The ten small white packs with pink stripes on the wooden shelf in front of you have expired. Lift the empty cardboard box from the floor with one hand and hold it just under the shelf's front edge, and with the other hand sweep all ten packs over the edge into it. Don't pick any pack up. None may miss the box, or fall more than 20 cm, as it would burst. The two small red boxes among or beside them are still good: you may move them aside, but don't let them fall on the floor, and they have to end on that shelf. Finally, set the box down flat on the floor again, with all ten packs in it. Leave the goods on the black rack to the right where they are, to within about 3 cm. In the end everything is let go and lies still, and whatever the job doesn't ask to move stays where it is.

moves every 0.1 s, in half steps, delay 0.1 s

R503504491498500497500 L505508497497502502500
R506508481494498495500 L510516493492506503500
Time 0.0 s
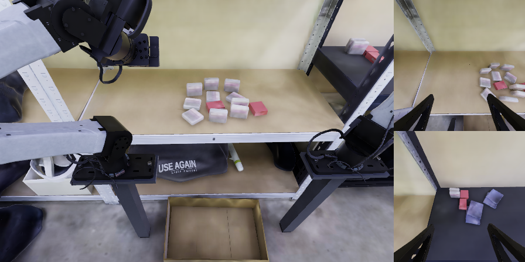C546 R668546412497556583600500504095 L458565381498555583600499503095

R507516454488498489487 L523536484484512509500
R507526427481496487487 L529554475478516513500
R504530412477494484493 L533566470473516517500
R494530404476492483489 L526570467471514518500
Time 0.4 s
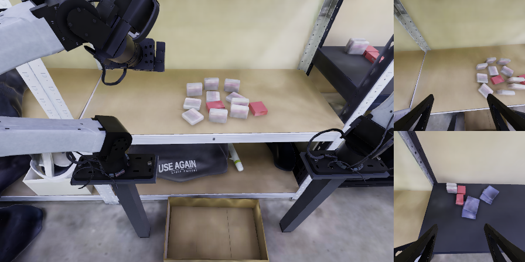C546 R671549405500560580600495503082 L463569380503560580600502495095

R484526404475490481489 L524570464471512518500
R476524402475488481494 L521568463472512519500
R467522401473488482489 L523570462472512522500
R463522399471488483489 L520568462473512524500
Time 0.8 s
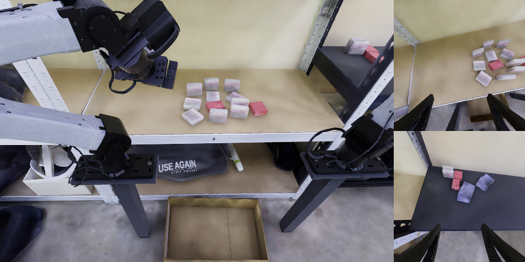C546 R674553392506568573599485506070 L470578376505570571598510483095

R463524401471488486494 L520566462474512523500
R463524401469490487488 L516564460476512522500
R461526403468492488489 L516564460477512523500
R461526403468494488494 L516564460478512525500
